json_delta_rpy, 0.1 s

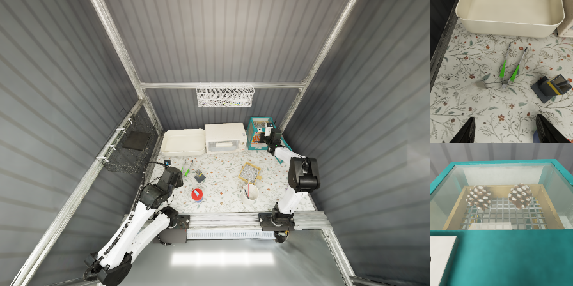R 537 -321 186, 92 -1 -40, -1 -100 -1, 43. L 195 284 208, 70 12 -71, 17 -99 0, 61. Camera -115 49 882, 63 0 -77, -1 -100 -1

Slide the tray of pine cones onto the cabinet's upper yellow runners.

{"right": {"position": {"x": -7.0, "y": 0.1, "z": 0.5}, "grip": 0.47}}
